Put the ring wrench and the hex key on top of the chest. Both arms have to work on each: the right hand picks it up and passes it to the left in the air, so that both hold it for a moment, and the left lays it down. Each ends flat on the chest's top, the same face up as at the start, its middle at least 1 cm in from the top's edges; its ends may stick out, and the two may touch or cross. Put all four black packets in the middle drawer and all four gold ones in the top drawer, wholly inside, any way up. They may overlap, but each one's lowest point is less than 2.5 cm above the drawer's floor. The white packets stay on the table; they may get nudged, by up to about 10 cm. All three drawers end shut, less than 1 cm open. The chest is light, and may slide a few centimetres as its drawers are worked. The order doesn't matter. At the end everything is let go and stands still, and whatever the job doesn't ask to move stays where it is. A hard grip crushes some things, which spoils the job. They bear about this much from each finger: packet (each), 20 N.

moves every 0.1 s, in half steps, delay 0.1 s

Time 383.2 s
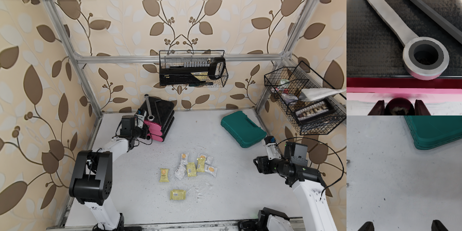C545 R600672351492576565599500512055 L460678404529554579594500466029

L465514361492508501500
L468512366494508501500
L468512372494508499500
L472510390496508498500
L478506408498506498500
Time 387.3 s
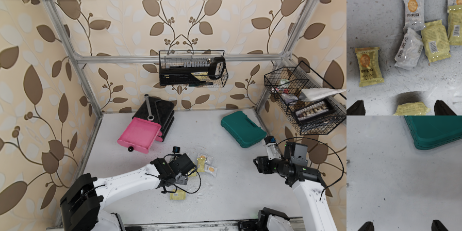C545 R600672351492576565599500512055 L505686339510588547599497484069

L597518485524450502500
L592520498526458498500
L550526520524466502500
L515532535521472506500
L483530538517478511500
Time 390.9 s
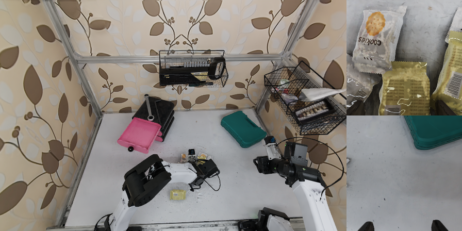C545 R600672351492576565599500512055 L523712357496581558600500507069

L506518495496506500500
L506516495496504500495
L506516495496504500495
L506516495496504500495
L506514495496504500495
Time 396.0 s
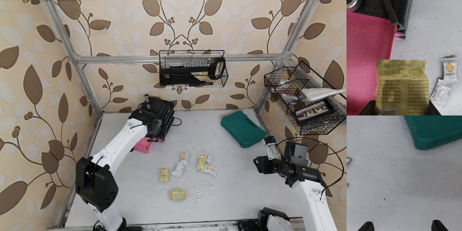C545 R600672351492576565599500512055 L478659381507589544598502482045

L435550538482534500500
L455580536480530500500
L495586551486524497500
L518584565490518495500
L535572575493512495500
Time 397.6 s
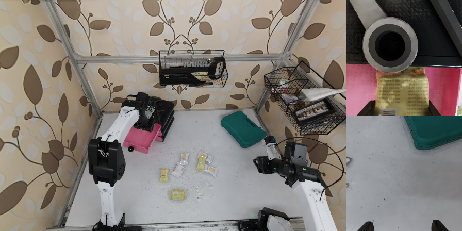C545 R600672351492576565599500512055 L465674399509594533594502467045

L513516509
L506506503
L504500502
hold
hold
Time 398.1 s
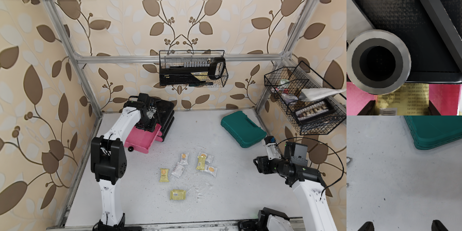C545 R600672351492576565599500512055 L467677400512594532594500466045

hold
hold
L498500496498500502514
L497502492496502502513
L491492471494500503508
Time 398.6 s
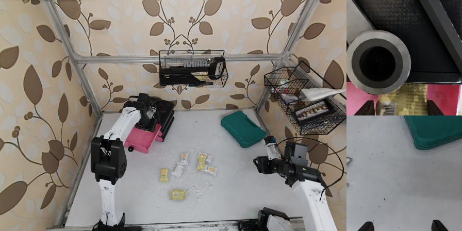C545 R600672351492576565599500512055 L467676400512594532594499467054

L483482447492500503500
L471456418494494503500
L463420399498490504500
L483388423514482501500
L508382453522476498500
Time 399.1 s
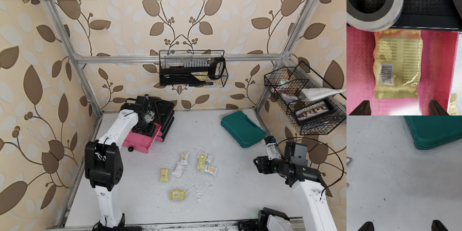C545 R600672351492576565599500512055 L465672389511595528595498468057

L558426455520476498500
L599466443514478497500
L622500427510480497508
L624516423510480497508
L616524423512478497505
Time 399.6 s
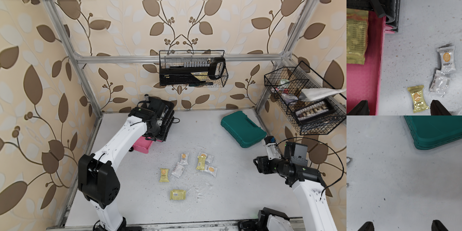C545 R600672351492576565599500512055 L484664376511593536596498473063

L610528428514476497500
L608532426516476495500
L608532428516476495500
L610542430514478495500
L614552433512480495500
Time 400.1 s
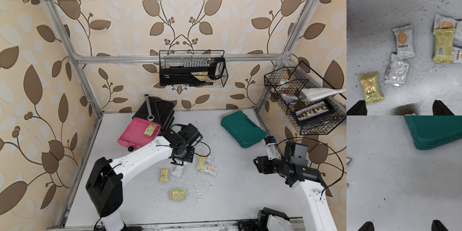C545 R600672351492576565599500512055 L512673356512592538597498476066

L607572444510486497500
L600578455510488499500
L565574488510488499500
L537570515510490501500
L511548529508490501500
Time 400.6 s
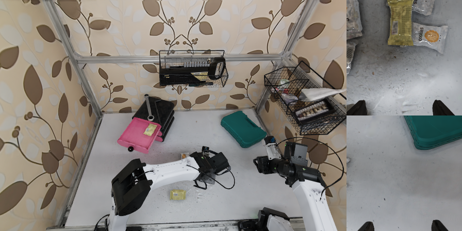C545 R600672351492576565599500512055 L533690341511592538597498476066

L493536529507492505500
L486522525505494506500
L484512522507494505500
L482506518507496505500
L481506516505496508500
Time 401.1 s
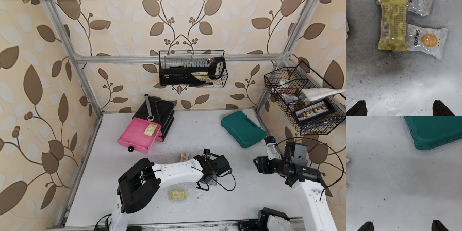C545 R600672351492576565599500512055 L536696343512591539597497478066

L481504516505496508500
L483502516505496508500
L483502516505496506500
L487502509503498506500
L490502505
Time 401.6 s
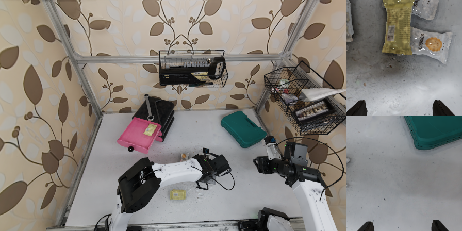C545 R600672351492576565599500512055 L534696344510591540598498480066

L494502501
hold
hold
hold
hold
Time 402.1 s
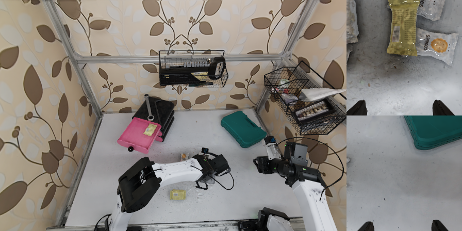C545 R600672351492576565599500512055 L533696345508591541598500480066

hold
L520494520501508484500
L538488539499516470500
L527488572499514462495
L514486591498510458495
L517486595501508462495
L530488590503508468495
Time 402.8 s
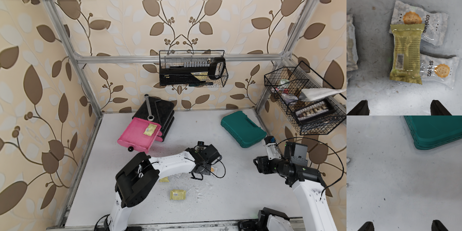C545 R600672351492576565599500512055 L532698357519590539597489480061

L547506558504510476500
L555526535502510482500
L554532515503510486500
L549526512503508486500
L547520512505508486500
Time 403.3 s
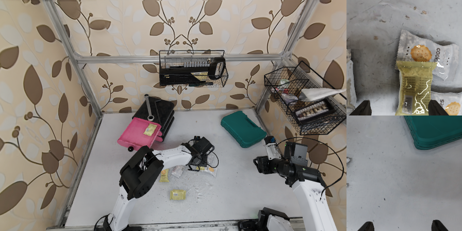C545 R600672351492576565599500512055 L533705368524589539596483480057

L545522510503506488500
L541518508503506488500
L539512507503506488500
L528514499501504492500
L520514496499502494500
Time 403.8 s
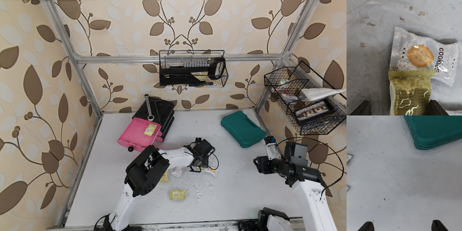C545 R600672351492576565599500512055 L536711370526588540596481479057

L518510494
L516508495
L515508493498504496495
L515506493498504496495
L515508493498504496495
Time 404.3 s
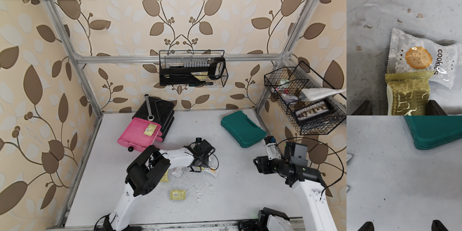C545 R600672351492576565599500512055 L537711370527587541596480479053

L513508491498504498495
L511506491498502498495
L509506491498502498495
L505502493498502498495
L506496497498500498495
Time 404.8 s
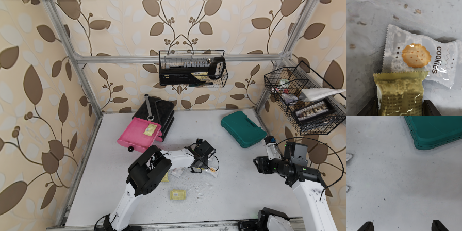C545 R600672351492576565599500512055 L537713370527587540595480478045

L506496497500500498495
L504496498500500498495
L504494500500500498495
L502496500500500498495
L502496500500500498495
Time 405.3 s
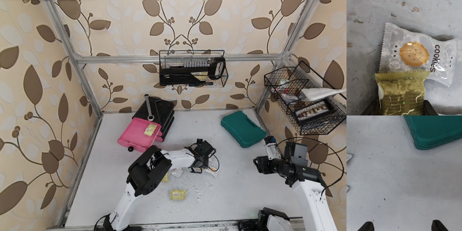C545 R600672351492576565599500512055 L538713369528588539595480478041

L502490502500500498507
L502486502
L502486502
L500486502
L500486504
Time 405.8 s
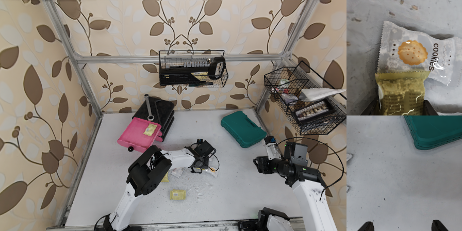C545 R600672351492576565599500512055 L538713369528588538595479477040

L500486504
L500486504
L500486504
L500488504
L500488504
L500488504
L500488504
L500488504
L500488504
L500488504
L494474497500500504500
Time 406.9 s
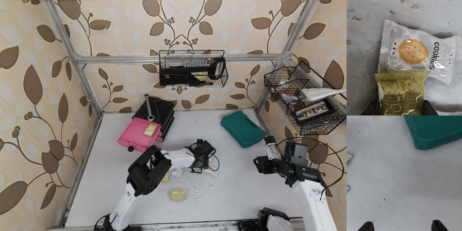C545 R600672351492576565599500512055 L538713369528588538595479477040

L485462489497500508500
L487436489497504506500
L489420489496508504500
L460406498499510506500
L428402504497512508500
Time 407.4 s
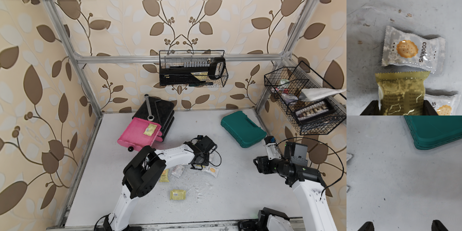C545 R600672351492576565599500512055 L537701368528589537595480477040

L392408508495512510500
L367416518495510512500
L357428517495512514500
L356440509491516517500
L358452505490518519500
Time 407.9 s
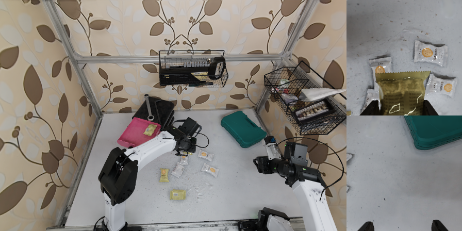C545 R600672351492576565599500512055 L516678373528588539595481475040

L358454507490520519500
L367444522495522516500
L373434536501524514500
L372452546505524514500
L366476548505524516500
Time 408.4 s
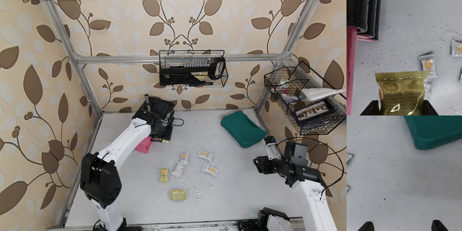C545 R600672351492576565599500512055 L487663381521590539595489472040

L360512547503520516500
L360530549503518514500
L374548555501516512500
L389566564499512510500
L438580574495512507500
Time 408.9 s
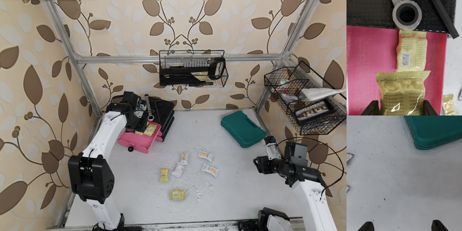C545 R600672351492576565599500512055 L457662390515590542596498471040

L475580585496512504500
L508566584500512502500
L523556578502510500500
L526544562502508498500
L525538552502508498500
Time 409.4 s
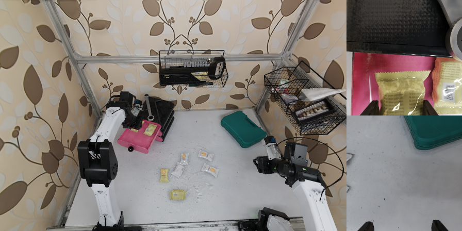C545 R600672351492576565599500512055 L450672403512591539595500469040

L515538531498506498500
L507538515496504500500
L507536509496504500500
L507536509
L505536510
L507536507494504501500
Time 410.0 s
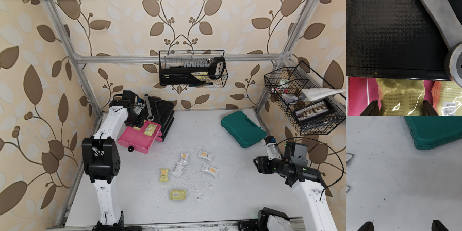C545 R600672351492576565599500512055 L452674407513591540595501468040

L507536507494504501500
L507536507494504501500
L505532506
L502520504
L502508502
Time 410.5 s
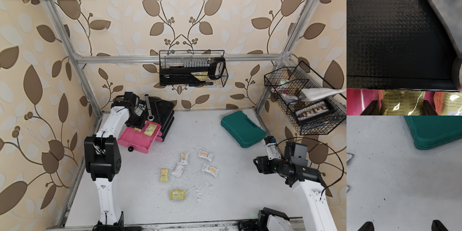C545 R600672351492576565599500512055 L452677407513592538595500467040

hold
hold
L502504498
L502504498
L502504496
L502504498
L502504498
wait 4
L500502496498500500516
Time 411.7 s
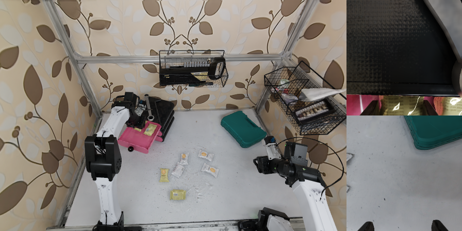C545 R600672351492576565599500512055 L453678408513591538594500466040

L499502494498502498516
L492494473496498500510
L484484453494496501500
L477456422494488503500
L473416402500480502500
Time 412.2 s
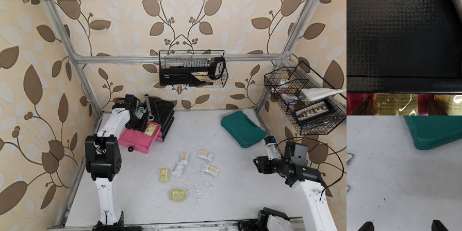C545 R600672351492576565599500512055 L453681404514593534594498466056

L502392383504472504500
L529384379508466503500
L558396380512462501500
L570414383514460499500
L562456382514456499500
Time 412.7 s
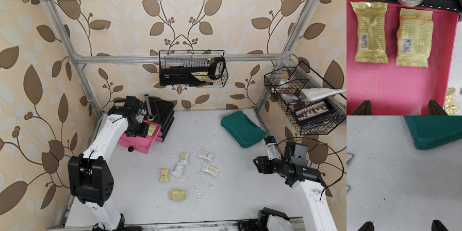C545 R600672351492576565599500512055 L461664382511592538597499476056

L552486385514452497500
L548524387512454495500
L551540397514454495500
L560556410517460492500
L567564420519466490500
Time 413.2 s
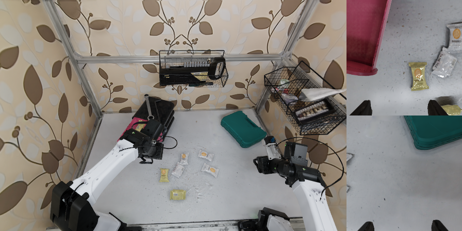C545 R600672351492576565599500512055 L478670354505592539599499489056

L559576444519474490500
L551584465517480490500
L526576500515480493500
L508570523512482497500
L497546532510484499500
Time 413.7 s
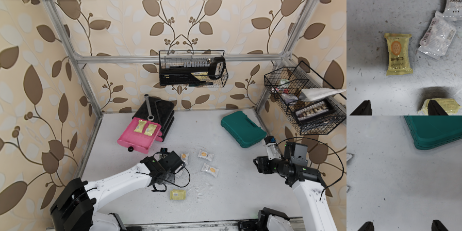C545 R600672351492576565599500512055 L488691339503592539600500494056

L493528529508488499500
L492504527510490499500
L490494523510490499500
L489492517508492501500
L487492513508492501500
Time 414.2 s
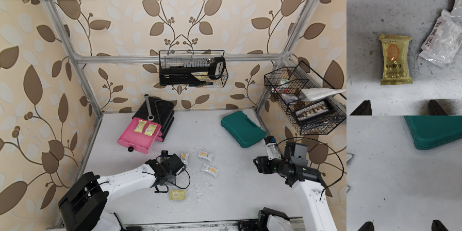C545 R600672351492576565599500512055 L489697341503592539600499496056

L485492513506492503500
L485492513506492503500
L487492511506492501500
L491492509504494502500
L494494505
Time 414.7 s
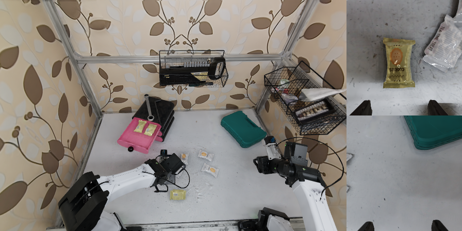C545 R600672351492576565599500512055 L488697342501591541600500498056

L496494502
L500496500
L500496500
L500496500
L500496500
L502496500
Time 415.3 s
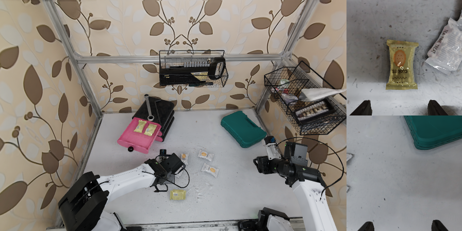C545 R600672351492576565599500512055 L487697343500591541600501500056

L502496500
L502496500
L504496500
hold
hold
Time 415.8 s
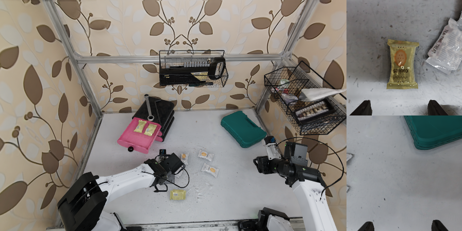C545 R600672351492576565599500512055 L487696343500591541600501500056

hold
L516508521505504493500
L530516539509506489500
L523546552507504491500
L511576553
L501592536496504500500
L497590516494506503500
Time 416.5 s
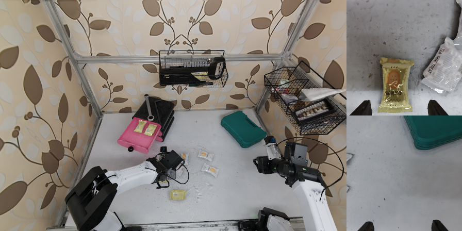C545 R600672351492576565599500512055 L488702350501589545600498502056

L503566506496508500500
L506546503498506498500
L500536500498504500500
L495536494496502502500
L491534491494504505500
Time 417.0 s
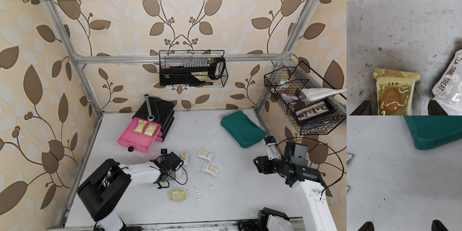C545 R600672351492576565599500512055 L489710353501590544600498501056

L489532489494504505500
L491526491494504505495
L491526489494504505495
L493524489494504505495
L493524489494502505495
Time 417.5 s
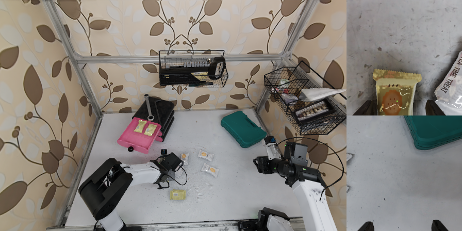C545 R600672351492576565599500512055 L488711353501590544600498501051

L493520491494502503495
L495512494496502502495
L500504498498502500495
L502502498500502500495
L502502498500500498495
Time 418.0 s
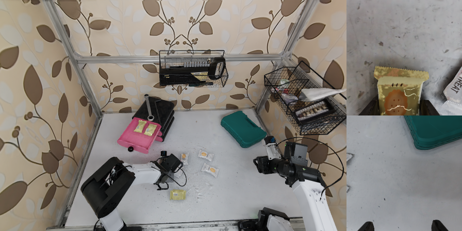C545 R600672351492576565599500512055 L487714352500591542600500500042

L500502498500500500495
L500502498500500500495
L500502498498500500495
L500502498498500500495
L500502498498500500495
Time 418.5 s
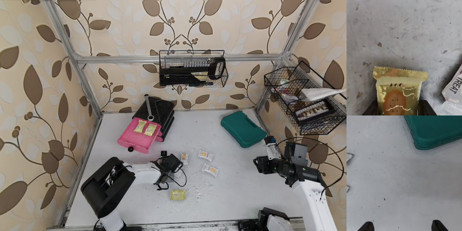C545 R600672351492576565599500512055 L487714352500591542600500500038

L500496498498500500507
L500492498
L500492498
L500492498
L500492498
L500492500
L500492500
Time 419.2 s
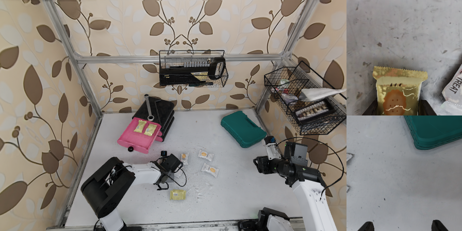C545 R600672351492576565599500512055 L487714352500591542600500500038

L500492500
L502492502
L502492504
L503492506
L503494506
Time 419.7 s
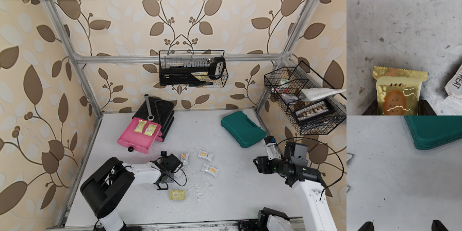C545 R600672351492576565599500512055 L487714350499592540600501499038

L505494508
L505494508
L505494508
L491480493498498504500
L478466478491498511500
L471430472489496513500
L469404471489494513500
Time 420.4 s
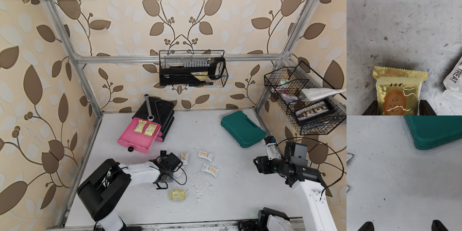C545 R600672351492576565599500512055 L486710350499592539600502499038

L462380461489492511500
L453370450487490509500
L447368447485498509500
L443370451483504508500
L441382491483516508500
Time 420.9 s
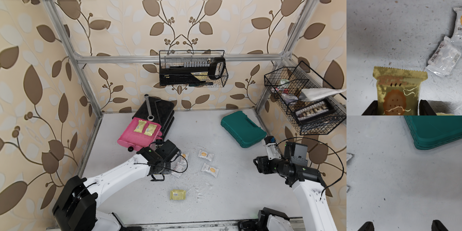C545 R600672351492576565599500512055 L483681347500592540600499502038

L438390530484526505500
L440422572485538507500
L448450597485548507500
L461490620485556509500
L470508635489558507500
